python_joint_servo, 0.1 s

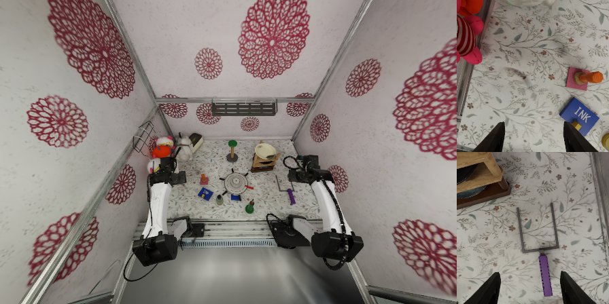R joints -10 62 62 -63 -2 -1, 246 -343 201, 46 -7 -88, -15 -99 0, 59. L joints 11 61 61 -63 -1 -1, 244 355 200, 46 10 -88, 21 -98 0, 59. Camera -129 58 897, 64 0 -77, -1 -100 -1
right.servo_j([-0.175, 1.076, 1.081, -1.108, -0.027, -0.013])
right.gripper.move(0.059)
left.servo_j([0.192, 1.072, 1.072, -1.097, -0.022, -0.019])
left.gripper.move(0.059)

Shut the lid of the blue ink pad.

finish()
